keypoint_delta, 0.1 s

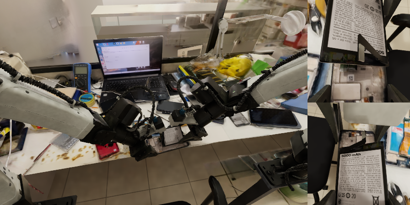R 90 437 313, -68 73 -10, -27 -12 96, 59. L -6 470 288, 65 74 18, 27 -1 -96, 71. Camera 488, 0 67 75, 100 0 0

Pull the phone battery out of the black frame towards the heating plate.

R499500500499499510504501490 L500500500495500517505500483
